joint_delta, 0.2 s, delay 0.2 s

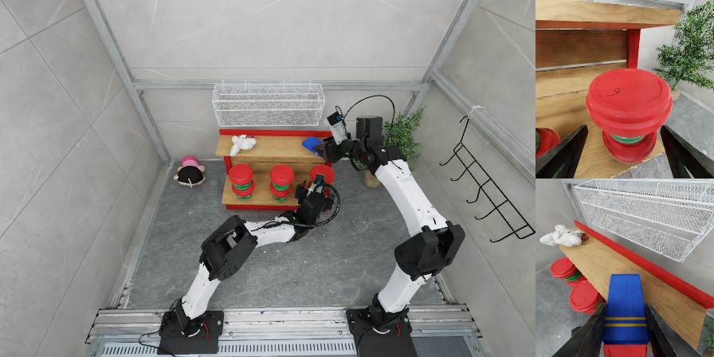R joints 11 102 108 -37 -26 -13, 482 -132 345, 67 59 -46, 65 -76 -2, 49. L joints -55 123 85 25 -34 -6, 419 -136 187, 92 -35 -18, -36 -93 -2, 94. Camera -118 64 879, 64 -1 -77, -1 -100 0

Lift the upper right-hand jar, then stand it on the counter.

R402421472373316364457 L518553584470527508501
